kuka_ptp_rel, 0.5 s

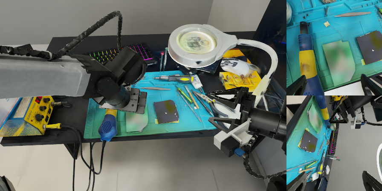R joints -2 34 11 -1 -51 -110, 217 -186 156, 60 76 -26, 16 21 97, 92. L joints -47 96 63 -31 -14 -32, 294 49 92, 47 -15 -87, -22 -97 4, 92. Camera -84 10 551, 67 -2 -74, -4 -100 0

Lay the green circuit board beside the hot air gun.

R: PTP_REL {A1 0.00, A2 0.00, A3 0.00, A4 0.00, A5 0.00, A6 0.07}
R: GRIP(93.1)
L: PTP_REL {A1 9.08, A2 -5.97, A3 3.54, A4 -9.31, A5 15.06, A6 28.84}
L: GRIP(92.7)
